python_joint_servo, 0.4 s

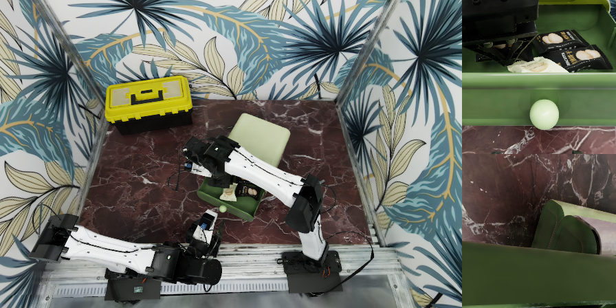R joints 57 114 113 -84 17 -23, 261 -2 185, 27 -8 -96, 94 -18 29, 41. L joints -101 68 40 -24 -66 -49, 104 26 189, 84 -42 -34, -45 -89 -1, 44. Camera -111 -10 962, 50 -2 -86, -3 -100 1
right.servo_j([0.987, 1.985, 1.978, -1.466, 0.297, -0.404])
right.gripper.move(0.041)
left.servo_j([-1.756, 1.191, 0.699, -0.412, -1.156, -0.847])
left.gripper.move(0.044)

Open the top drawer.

right.servo_j([0.983, 1.985, 1.979, -1.435, 0.336, -0.405])
right.gripper.move(0.039)
left.servo_j([-1.756, 1.192, 0.699, -0.412, -1.156, -0.847])
